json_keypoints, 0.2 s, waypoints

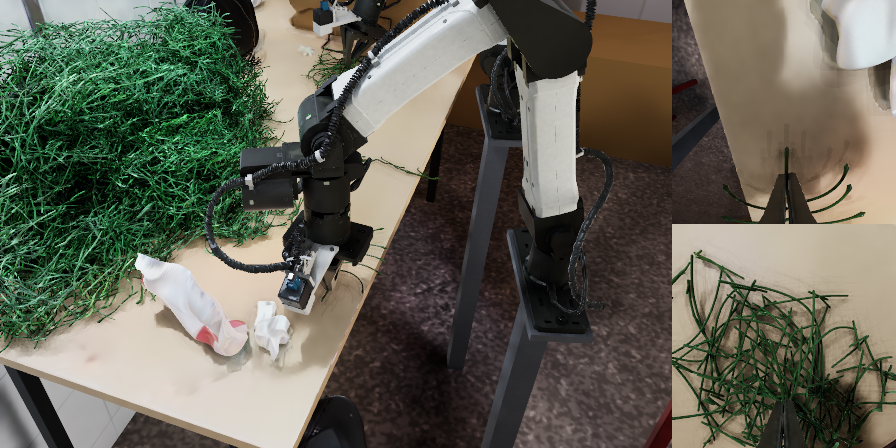R 309 -359 45, 33 20 -92, 54 -84 1, 2. L 305 278 27, -2 -1 -100, 94 -33 -1, 3. Camera 258 886 646, 5 -76 -65, -100 -6 0
{"right": {"points": [269.9, -382.7, 155.6, 303.4, -349.6, 44.7, 315.2, -367.9, 44.9]}, "left": {"points": [306.9, 278.8, 146.9, 315.7, 274.2, 26.7, 294.3, 281.7, 27.0]}}

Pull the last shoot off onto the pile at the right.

{"right": {"points": [265.9, -381.1, 153.9, 300.8, -344.1, 44.8, 312.1, -360.6, 44.6]}, "left": {"points": [306.8, 279.0, 146.8, 314.4, 274.7, 26.7, 295.6, 281.3, 26.9]}}
